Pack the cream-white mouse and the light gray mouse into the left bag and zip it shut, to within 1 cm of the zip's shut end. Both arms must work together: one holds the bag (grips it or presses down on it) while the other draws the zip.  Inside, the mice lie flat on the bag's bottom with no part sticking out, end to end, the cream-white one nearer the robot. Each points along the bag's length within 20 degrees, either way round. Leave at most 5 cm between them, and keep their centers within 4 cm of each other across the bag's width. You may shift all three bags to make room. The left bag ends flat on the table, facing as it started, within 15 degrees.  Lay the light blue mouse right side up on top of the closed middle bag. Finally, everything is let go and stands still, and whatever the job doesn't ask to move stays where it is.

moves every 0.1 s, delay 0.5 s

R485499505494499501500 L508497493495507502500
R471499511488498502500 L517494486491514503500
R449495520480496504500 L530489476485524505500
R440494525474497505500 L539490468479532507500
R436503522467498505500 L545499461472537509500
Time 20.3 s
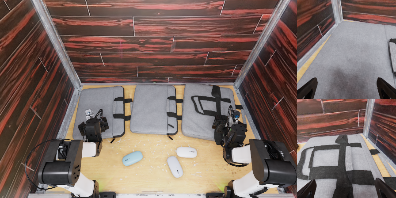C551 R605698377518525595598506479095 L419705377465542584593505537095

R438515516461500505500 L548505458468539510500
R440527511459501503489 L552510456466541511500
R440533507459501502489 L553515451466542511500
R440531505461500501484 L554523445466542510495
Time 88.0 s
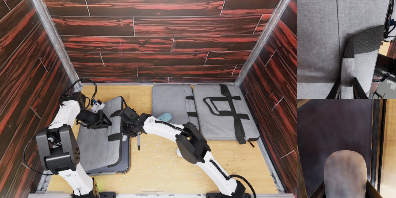C551 R461720366448583522585553502057 L448693361564576509576435504018

R496507498500499500512
R498503497
R500504497
R502504498
R503505499
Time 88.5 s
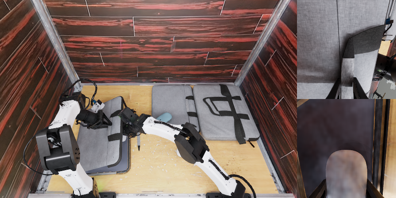C551 R459722367448582522585553501071 L448693361564576509576435504018

R503504499
R503504499
R503504499
R509495499
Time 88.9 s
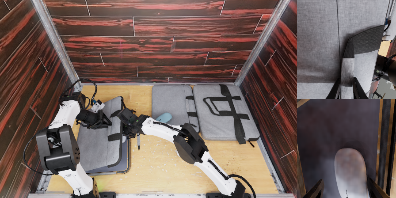C551 R458722366446581522584554502071 L448693361564576509576435504018

R514487499
R530480499
R545473498
R555468501
R558465507
R562465504504493500500
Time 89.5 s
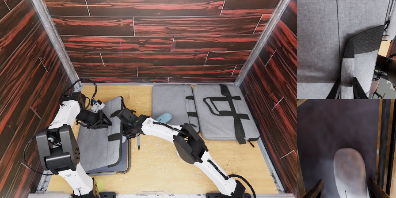C551 R458722366446581522584554502071 L448693361564576509576435504018

R564463496508484500500
R565466485512471497500
R562471481515461496500
R561478476517454493500
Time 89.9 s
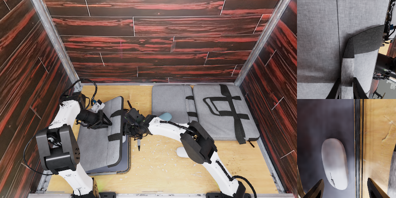C551 R474720364451585519586550500071 L448693361564576509576435504018

R564487471516451491500
R567490468516449489506
R568490468516449489506
R569490467516448489500
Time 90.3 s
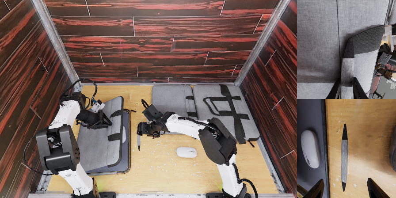C551 R496715361452587515587545518071 L448693361564576509576435504018

R569492467515448489500
R570494466514448488500
R571496466514448488500
R562496470513455489500
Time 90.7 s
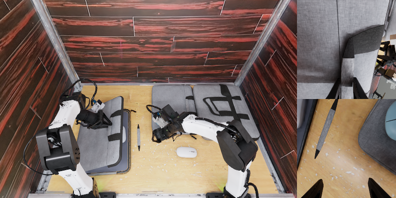C551 R516715353459591506574530560076 L448693361564576509576435504018

R552495474511461490500
R531495483507473493500
R518495489504483496500
R510496492501491498500
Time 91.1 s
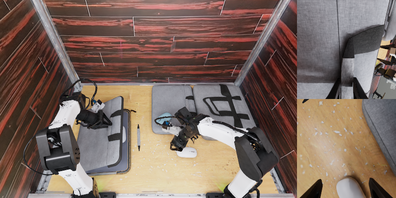C551 R537715344468595500540514590076 L448693361564576509576435504018

R508496493500496499500
R508496493
R507496493
R506496494
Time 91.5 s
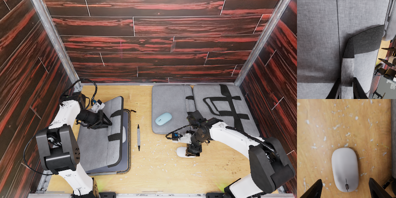C551 R547714339474597501512503599076 L448693361564576509576435504018

R503496496
R502498497
hold
hold
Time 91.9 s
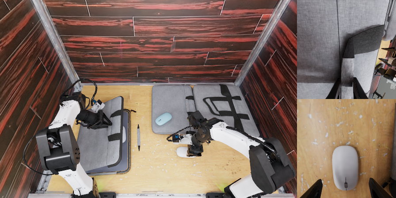C551 R548714338475597500508502600076 L448693361564576509576435504018

hold
hold
hold
R498511503501498500509
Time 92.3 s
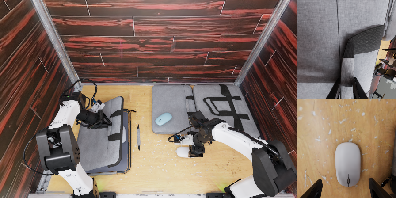C551 R549713337475597499508503600076 L448693361564576509576435504018

R498522505500495500509
R497529506500494500505
R495532508500494500500
R493527508502495501500
R492522508502497502500
R492516506502498502500
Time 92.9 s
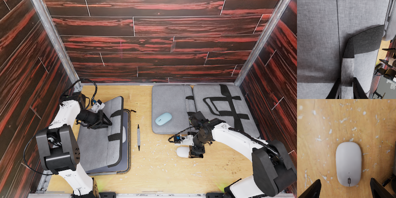C551 R549715337476597499507503600085 L448693361564576509576435504018

R492513505
R493509503
R494507502
R495506501
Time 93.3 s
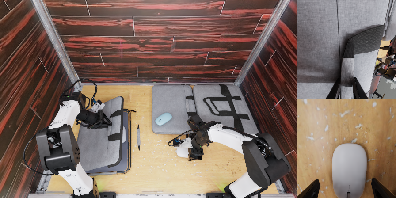C551 R549723338476597497503504600085 L448693361564576509576435504018

R496506500
R496506499499498500492
R496506499499498500492
R496505499499499500484
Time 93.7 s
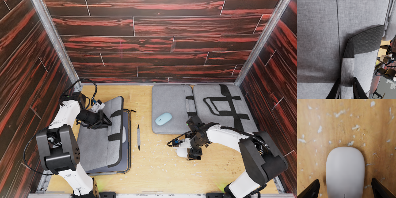C551 R548725339476597499503502600085 L448693361564576509576435504018

R497502499500499500484
R498501500500499500484
R499500500500500500484
R499500500500500500484
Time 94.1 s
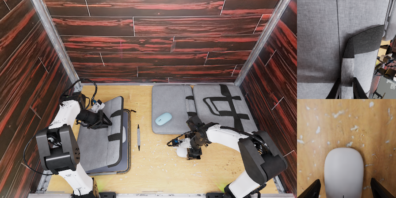C551 R548726339476597499503502600078 L448693361564576509576435504018

R499500500500500500484
R499500500500500500492
R500500500500500500492
R500500500500500500492
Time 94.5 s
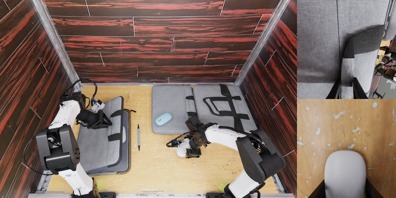C551 R548726339476597498502502600057 L448693361564576509576435504018

hold
hold
hold
R500492500499503501490
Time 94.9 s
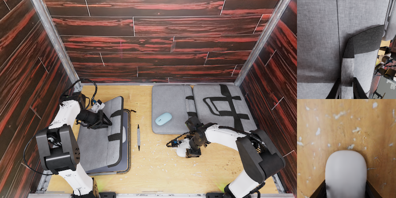C551 R548726339476597498502502600057 L448693361564576509576435504018

R500484500498505502490
R495477500497510503490
R489469500496515505490
R473470501495524509490
R460475499492530511490
R452481498490535512490
R448483501490539513490
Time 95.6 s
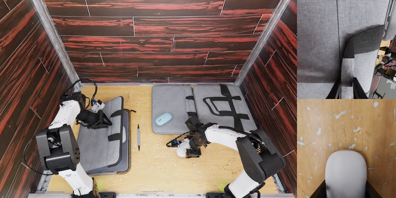C551 R548726338476597497504505600057 L448693361564576509576435504018

R446484505490541514490
R445486507490542514490
R444486509489543514490
R443484510490543515490
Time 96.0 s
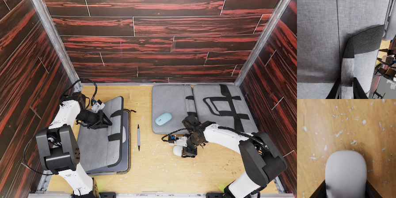C551 R539721336471595496525512596057 L448693361564576509576435504018

R442483511491543515490
R442482513491543515490
R442482515492544515490
R443482517493544515490
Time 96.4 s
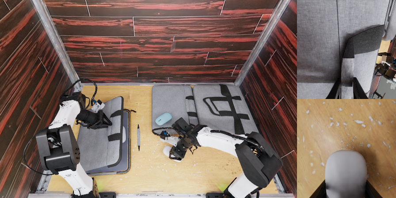C551 R525720334462593498556524580057 L448693361564576509576435504018

R443482517493544515490
R443481517493545515490
R440482517496538513490
R438483517498531511490
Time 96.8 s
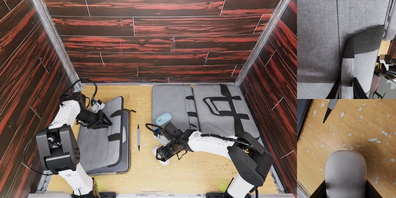C551 R509719332454589503577538551057 L448693361564576509576435504018

R435486516501521509490
R435489514502515507490
R445491512503511506490
R455492510503508504490
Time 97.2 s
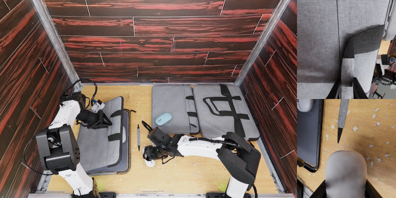C551 R494719331451586511586547517057 L448693361564576509576435504018

R465496510503507502490
R467500512504506502490
R474503512504505502490
R480505511504505502490
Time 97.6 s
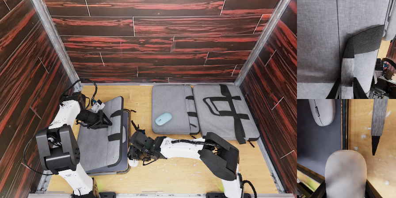C551 R473719331448584516585552506057 L448693361564576509576435504018

R487501511504505502490
R489497512504504503490
R492497511504504502490
R493497511503504502490
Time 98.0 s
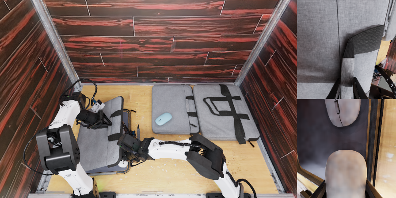C551 R463722331448584517585552504057 L448693361564576509576435504018

R494497510503504502490
R495497510503503502490
R495497510503503502516
R495497510503503502516
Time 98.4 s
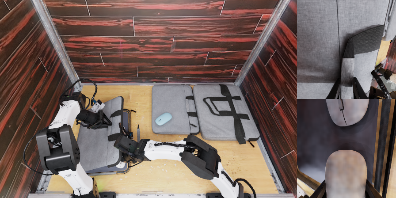C551 R461723331448584518585552503057 L448693361564576509576435504018

R496497509503503502512
R500500507502502500500
R501501505
R501501504
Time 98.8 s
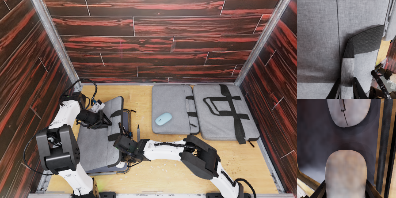C551 R461723331448583518585553503060 L448693361564576509576435504018

R501501502
R501500501
R500501500
hold
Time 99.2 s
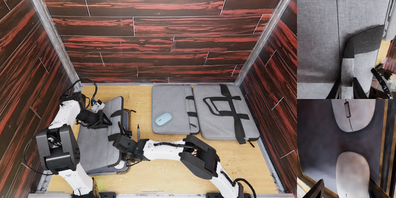C551 R459722333447582521584554503071 L448693361564576509576435504018

R507493500
R513485499
R529478499
R545472499
R553466500
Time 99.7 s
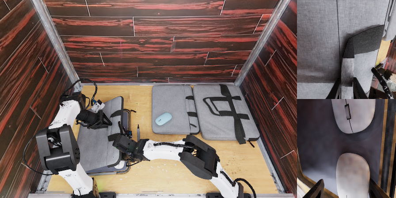C551 R459722333447582522584554503071 L448693361564576509576435504018

R553464501
R550465516507492500495
R548466530512485498495
R539471552521477495486
R532476565527471491489
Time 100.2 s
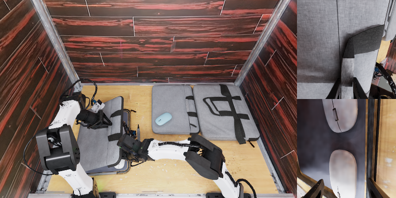C551 R470719333449583522586552500071 L448693361564576509576435504018

R525480569531465489484
R517479572533462488489
R514482574534460487484
R513485574534460486489
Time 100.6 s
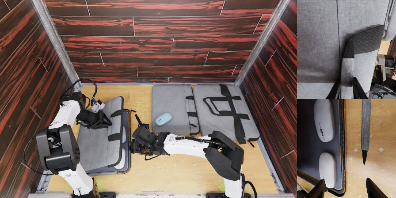C551 R486712344451583527587548509062 L448693361564576509576435504018

R509485561530464489489
R504483549526468492494
R497483526518476496500
R491483511511483500500
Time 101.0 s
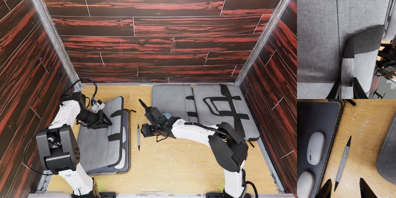C551 R496709370454581537585528544042 L448693361564576509576435504018

R489485501507488502500
R490486499504492504500
R491487499503494504500
R491487499503495504500
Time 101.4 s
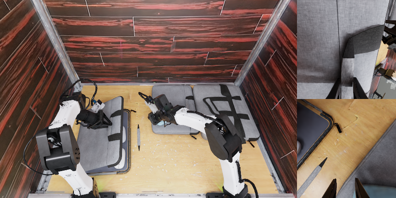C551 R501709387454578543574507567031 L448693361564576509576435504018

R492488499502496504500
R495489500502497503500
R497490501502499503500
R498491501
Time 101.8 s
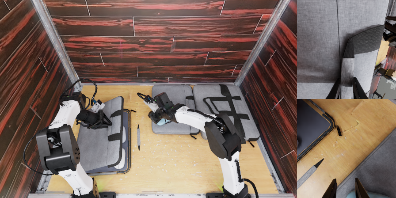C551 R501708389452577543568501574031 L448693361564576509576435504018

R499492501
R500494500
R501494500
R501495500
